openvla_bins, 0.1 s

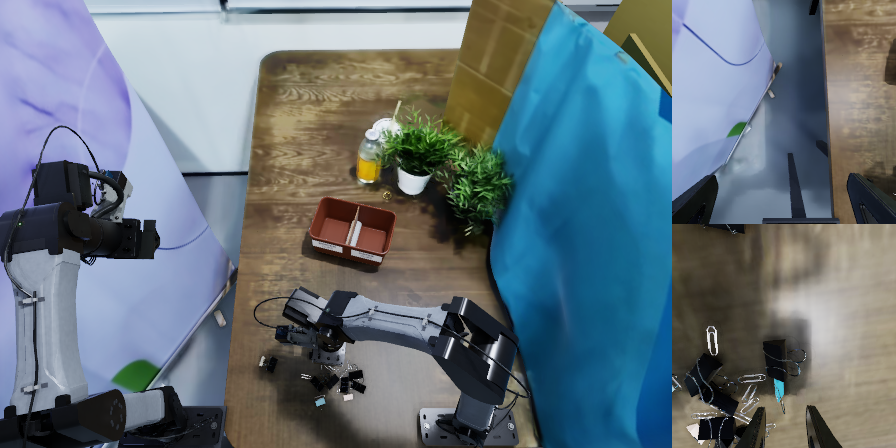R -20 281 915, -10 50 86, 10 -85 51, 30. L -380 32 753, -1 10 99, 100 1 1, 92. Camera 965, 1 -55 -84

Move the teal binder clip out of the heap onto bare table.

128 128 128 128 128 128 82 128 128 128 128 128 128 255
